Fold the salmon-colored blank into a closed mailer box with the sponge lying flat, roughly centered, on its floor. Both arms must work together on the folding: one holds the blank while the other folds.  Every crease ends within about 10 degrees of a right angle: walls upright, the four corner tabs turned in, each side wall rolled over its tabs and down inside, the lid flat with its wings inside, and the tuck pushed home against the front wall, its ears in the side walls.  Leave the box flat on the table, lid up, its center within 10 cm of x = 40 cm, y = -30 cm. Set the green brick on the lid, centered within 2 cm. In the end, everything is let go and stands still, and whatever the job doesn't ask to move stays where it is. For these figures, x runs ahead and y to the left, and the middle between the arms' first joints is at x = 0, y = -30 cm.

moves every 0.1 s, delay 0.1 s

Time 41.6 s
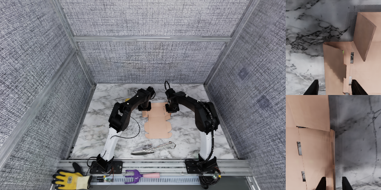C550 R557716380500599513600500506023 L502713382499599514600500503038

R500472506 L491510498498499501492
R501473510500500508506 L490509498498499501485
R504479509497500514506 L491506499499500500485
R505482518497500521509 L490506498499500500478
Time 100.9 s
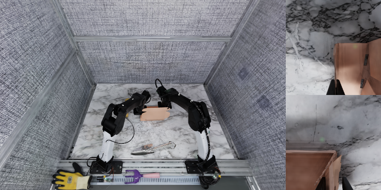C550 R541712382497599512600502506023 L494714374498599513600501505002

R509519491496500497500
R508517490496500497500
R505513489495500497490
R504512488495500497490
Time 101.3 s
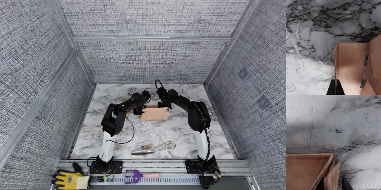C550 R541714383497599514600502506019 L494714374498599513600501505002

R503510488494500497488
R504507488495500497493
R505505488495500497500
R504504488495500498500
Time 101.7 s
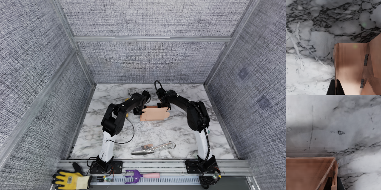C550 R541716383498599514600501506006 L494714374498599513600502504002

R504505487495500498500
R504504488495499498500
R504504488495499498514
R503504488495499498512
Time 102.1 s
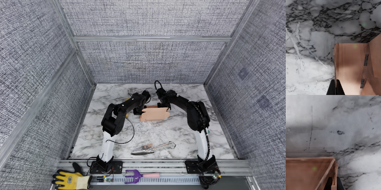C550 R541716382498599513600501506010 L493714374498599513600502504002

R505504488495500498507
R504503490495500499500 L503500501
R504503490496500499500 L503500501
R504502493497500498500 L503500501
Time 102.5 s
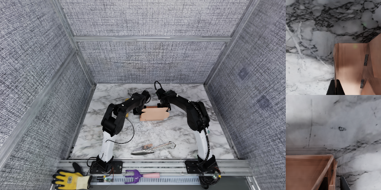C550 R541717380498599510600501506017 L493714373497599512600502504002

R504500497 L503500501
R505498501 L502500501
R505488503 L502500501
R505478504 L502500501
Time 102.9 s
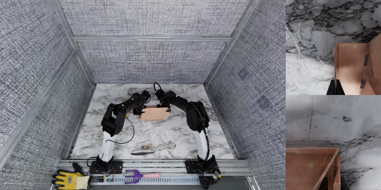C550 R540718378498600507600501507017 L493714373498599512600502504002

R505469504 L502500501
R504462505
R505460503
R506458502
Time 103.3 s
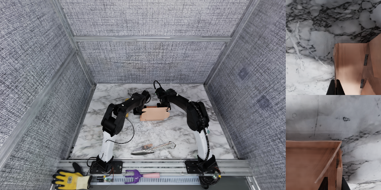C550 R540711379498600507600501507017 L494714374499599512600501504002

R507466502
R507475501
R500484504503501504500 L498500501
R492486509505501508500 L497500502
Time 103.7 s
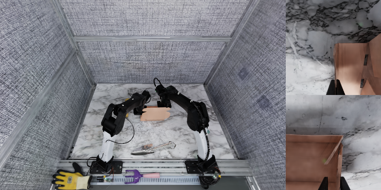C550 R539707379498600506600501507017 L494714373499599512600500504002

R487486513507502511500 L497500502
R491486513507502509500 L497500502
R492487513507502508500 L497500502
R493485513507503508500 L497500501
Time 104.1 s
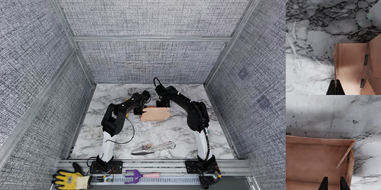C550 R535707380490599508599509508017 L494714373500599512600500504002

R494485513507503508500 L497500501
R494486512506503508500 L497500501
R495485512506503508500 L498500501
R494484513507504508500 L498500501
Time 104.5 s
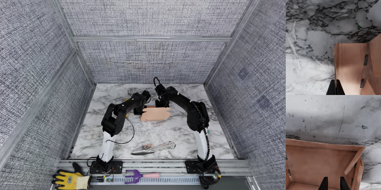C550 R532708382484598509598515509017 L494714373500599512600500504002

R496485513506504507500 L498500501
R498484511506504505500 L498500501
R501482511506504504500 L498500501
R502483510506504503500 L498500501
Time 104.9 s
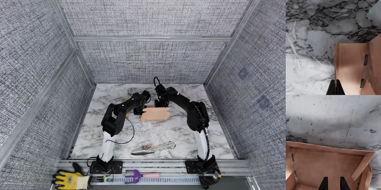C550 R530708382480598510598519509017 L494714373500599512600500504002

R504484509505504502500
R504484508505504502500
R503484507505503502500
R503485506504502501500
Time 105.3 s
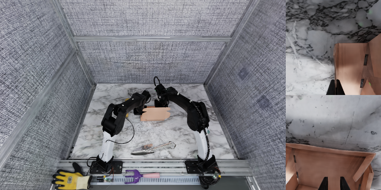C550 R530707383479597512598520508017 L494714373499599512600500504002

R503489505503501501500
R503496503
R501499502
hold
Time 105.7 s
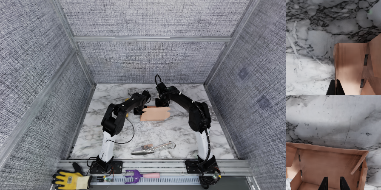C550 R531704384478596514597521507017 L494714373499599512600500504002

hold
hold
R502504509500501500483
R505508518500503500483
R504517522500503499495
